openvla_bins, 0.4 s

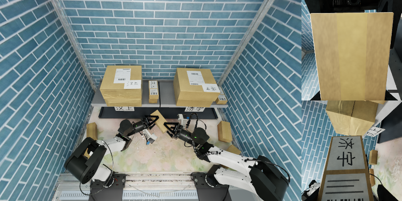R 85 148 709, -88 -40 26, 6 45 89, 73. L 36 110 723, 92 -36 12, 5 42 91, 60. Camera 881, 2 -64 -77

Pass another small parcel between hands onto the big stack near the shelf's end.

127 128 127 126 127 127 52 128 129 129 127 127 129 53
